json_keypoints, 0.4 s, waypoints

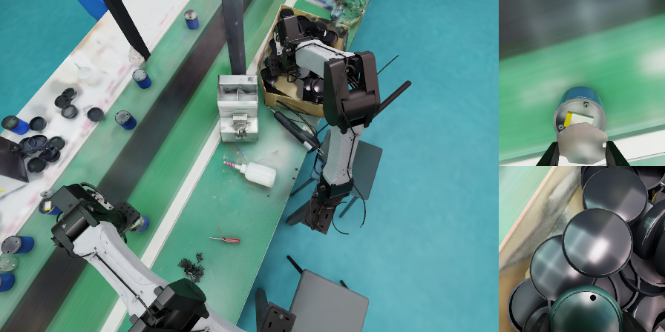R 331 -602 65, 33 -41 -85, -80 -60 -2, 58. L 511 102 79, 16 -3 -99, -24 -97 -1, 40. Camera 153 3 778, 15 -28 -95, -90 -43 -2
{"right": {"points": [292.2, -552.6, 167.4, 362.4, -578.0, 65.7, 300.2, -625.0, 64.4]}, "left": {"points": [491.1, 105.8, 197.3, 503.7, 72.8, 78.8, 518.0, 130.6, 79.2]}}

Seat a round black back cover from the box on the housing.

{"right": {"points": [290.6, -552.3, 166.7, 357.7, -578.8, 64.1, 299.4, -622.9, 63.3]}, "left": {"points": [494.6, 107.7, 172.9, 502.8, 76.7, 53.8, 516.2, 132.7, 54.0]}}
